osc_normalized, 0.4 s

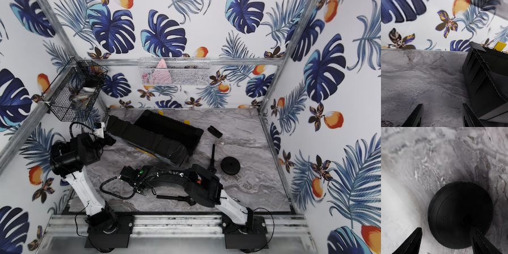R 185 178 44, 31 23 -92, 92 -33 22, 62. L 488 406 81, 88 -44 -19, -38 -88 27, 50. Camera -125 -60 894, 63 0 -78, 0 -100 0

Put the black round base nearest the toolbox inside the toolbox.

[0.002, 0.003, 0.000, 0.000, 0.000, 0.000, -0.34, -0.003, -0.002, -0.006, -0.004, 0.006, 0.001, -0.08]
